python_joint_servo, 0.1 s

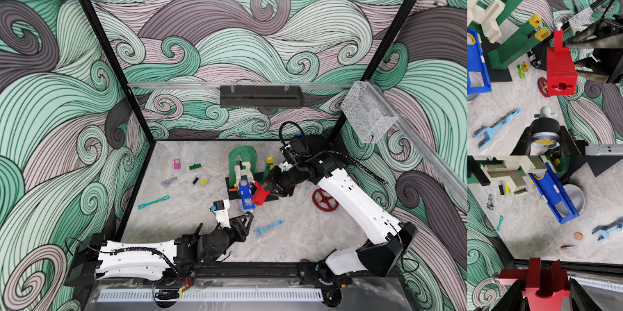R joints 32 85 90 -70 -23 65, 243 -70 260, 14 54 -83, -42 -72 -54, 46. L joints -82 55 29 11 -36 -64, 144 6 224, 70 -68 -21, -28 -53 80, 27. Camera -126 57 887, 64 0 -76, 0 -100 0
right.servo_j([0.562, 1.478, 1.577, -1.227, -0.407, 1.142])
right.gripper.move(0.046)
left.servo_j([-1.427, 0.962, 0.500, 0.186, -0.627, -1.126])
left.gripper.move(0.027)

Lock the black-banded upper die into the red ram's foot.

right.gripper.move(0.000)
left.servo_j([-1.402, 0.983, 0.535, 0.241, -0.628, -1.142])
left.gripper.move(0.000)
